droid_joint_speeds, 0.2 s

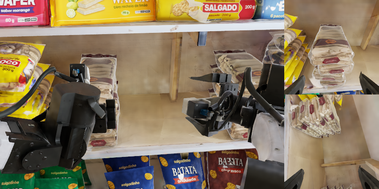R joints -28 40 23 -11 -66 -95, 245 -185 213, 75 64 -19, 35 -14 93, 91. L joints -59 58 24 13 -54 -17, 262 64 201, 98 -5 -20, -5 -100 0, 90. Camera -249 -23 534, 85 -7 -52, -8 -100 0

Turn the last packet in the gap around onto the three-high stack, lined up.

done
